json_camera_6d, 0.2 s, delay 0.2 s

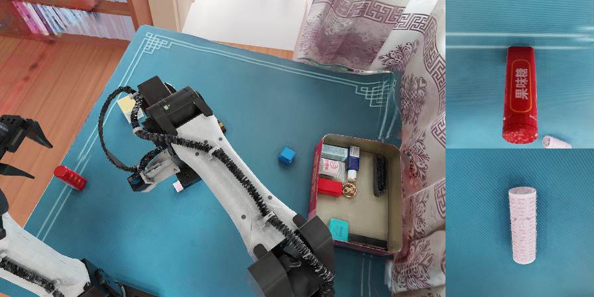R -72 42 636, -4 36 93, -52 -81 29, 55. L -384 23 614, 36 48 80, 28 -87 40, 67. Camera 699, 0 -42 -91
{"right": {"position": [-0.072, 0.042, 0.636], "rotation": [-0.855, 0.470, -0.220, -0.517, -0.805, 0.290], "gripper": 0.055}, "left": {"position": [-0.384, 0.023, 0.614], "rotation": [-0.888, -0.083, 0.451, 0.284, -0.873, 0.397], "gripper": 0.067}}

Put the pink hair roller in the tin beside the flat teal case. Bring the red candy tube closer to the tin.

{"right": {"position": [-0.080, 0.040, 0.640], "rotation": [-0.845, 0.484, -0.227, -0.532, -0.802, 0.270], "gripper": 0.055}, "left": {"position": [-0.384, 0.023, 0.614], "rotation": [-0.889, -0.084, 0.451, 0.284, -0.874, 0.396], "gripper": 0.068}}
